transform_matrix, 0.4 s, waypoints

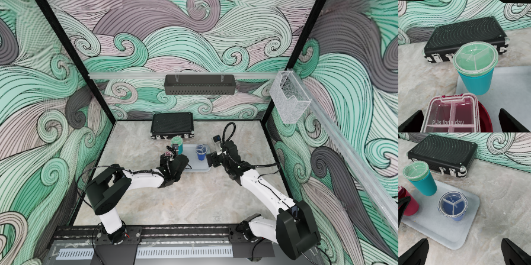R 342 -148 182, 74 33 -58, 41 -91 0, 88. L 373 80 109, 89 16 -42, 9 -98 -20, 92. Camera -122 -56 898, 64 -2 -77, -1 -100 1
right matrix: 0.530 0.411 0.742 0.342 0.242 -0.912 0.332 -0.148 0.813 0.003 -0.583 0.182; gripper: 0.088
left matrix: 0.439 0.087 0.894 0.373 -0.143 -0.976 0.165 0.080 0.887 -0.200 -0.416 0.109; gripper: 0.092

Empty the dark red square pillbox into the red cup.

right matrix: 0.530 0.413 0.741 0.342 0.242 -0.911 0.334 -0.148 0.813 0.002 -0.583 0.182; gripper: 0.089
left matrix: 0.452 0.068 0.889 0.373 -0.145 -0.978 0.149 0.081 0.880 -0.196 -0.433 0.121; gripper: 0.093
